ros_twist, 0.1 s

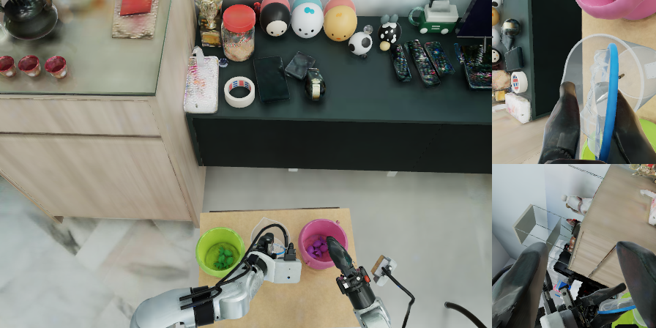R 323 -144 414, 87 40 30, 39 -16 -91, 48. L 357 -21 335, 65 -38 -66, -67 12 -73, 13. Camera 59 32 1295, 46 -1 -89, -5 -100 -2

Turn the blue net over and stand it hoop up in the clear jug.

right_twist: {linear: {x: 0.000, y: 0.000, z: 0.000}, angular: {x: 0.00, y: 0.00, z: 0.00}}
right_gripper: {position: 0.048}
left_twist: {linear: {x: -0.003, y: 0.000, z: 0.003}, angular: {x: 0.00, y: 0.00, z: 0.00}}
left_gripper: {position: 0.010}
